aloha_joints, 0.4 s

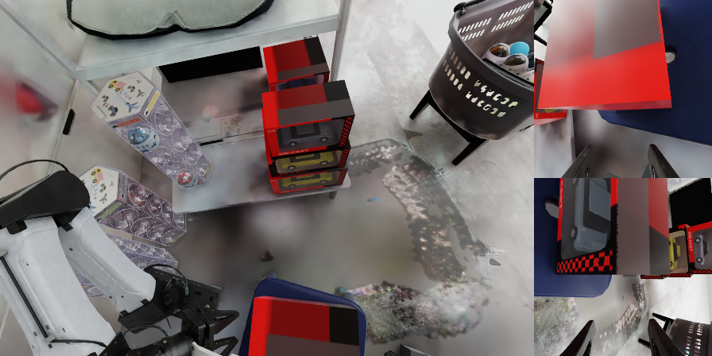R joints 138 53 26 -65 54 26, 13 -140 396, 54 59 -59, 67 13 73, 50. L joints -137 51 26 -59 -43 -45, -11 142 374, 41 -55 -72, -90 -13 -41, 50. Camera 95 24 916, 36 22 -90, 26 -96 -13
[-2.397, 0.894, 0.449, -1.028, -0.753, -0.794, 0.53, 2.417, 0.922, 0.453, -1.126, 0.934, 0.445, 0.53]

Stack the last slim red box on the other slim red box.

[-2.398, 0.896, 0.448, -1.023, -0.789, -0.804, 0.53, 2.415, 0.908, 0.447, -1.111, 0.933, 0.442, 0.53]
